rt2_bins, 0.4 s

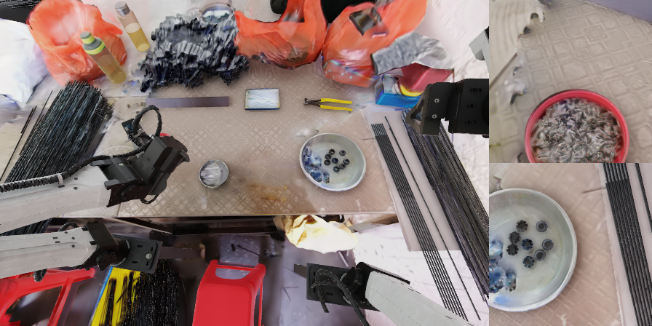R 279 -348 306, 47 -1 -88, 0 -100 2, 94. L 284 257 93, 71 48 -52, 55 -83 0, 94. Camera 42 -73 593, 40 11 -91, 13 -99 -6

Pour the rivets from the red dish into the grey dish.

0 128 128 128 128 128 128 0 127 122 105 134 127 134 0
